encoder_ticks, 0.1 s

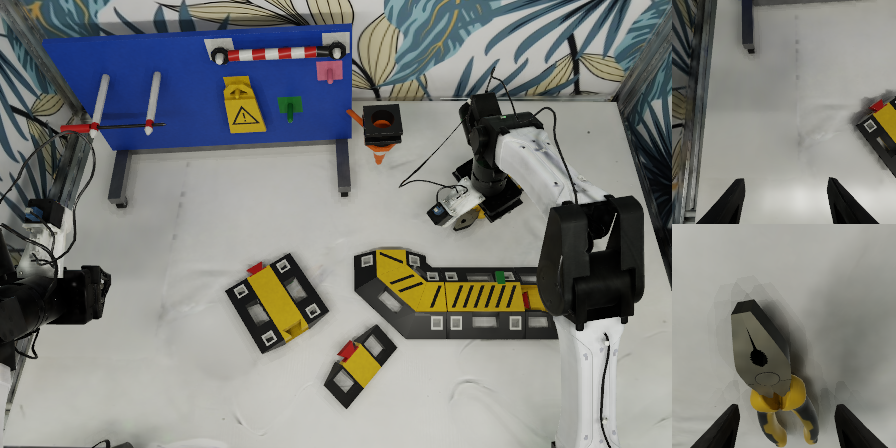R joints 9 136 113 -59 12 -111, 488 -256 28, 14 -17 -98, 86 50 3, 67. L joints 19 57 58 -57 12 16, 252 357 218, 57 -1 -82, -1 -100 0, 58. Camera -10 -2 861, 48 2 -88, 1 -100 -2
2149,3599,3336,1371,2185,780,67,2265,2698,2711,1399,2184,2227,58

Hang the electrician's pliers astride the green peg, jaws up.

2149,3616,3333,1370,2188,787,66,2265,2698,2711,1399,2184,2227,58
